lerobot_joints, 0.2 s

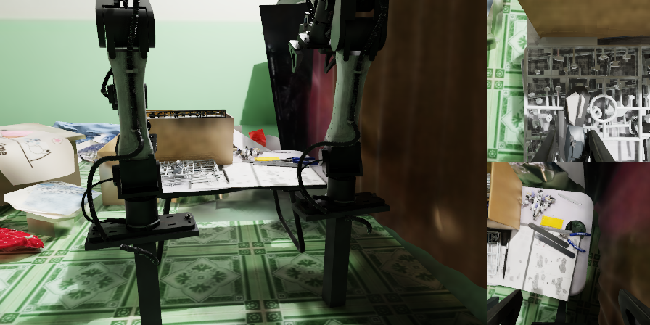R joints -14 78 98 -83 -7 -12, 281 -269 302, 49 1 -87, -1 -100 -1, 94. L joints 2 82 40 -20 6 10, 322 216 43, 48 -8 -88, -17 -99 0, 31. Camera -696 211 315, 93 -27 -26, -28 -96 -1
{"right_j1.pos": -13.7, "right_j2.pos": 77.7, "right_j3.pos": 98.5, "right_j4.pos": -82.7, "right_j5.pos": -7.1, "right_j6.pos": -11.6, "right_grip.pos": 100, "left_j1.pos": 2.3, "left_j2.pos": 82.4, "left_j3.pos": 40.3, "left_j4.pos": -19.7, "left_j5.pos": 5.7, "left_j6.pos": 10.5, "left_grip.pos": 33}

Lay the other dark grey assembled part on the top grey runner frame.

{"right_j1.pos": -13.7, "right_j2.pos": 77.7, "right_j3.pos": 98.5, "right_j4.pos": -82.7, "right_j5.pos": -7.1, "right_j6.pos": -11.6, "right_grip.pos": 100, "left_j1.pos": 2.3, "left_j2.pos": 81.8, "left_j3.pos": 40.2, "left_j4.pos": -19.4, "left_j5.pos": 5.8, "left_j6.pos": 10.5, "left_grip.pos": 14}
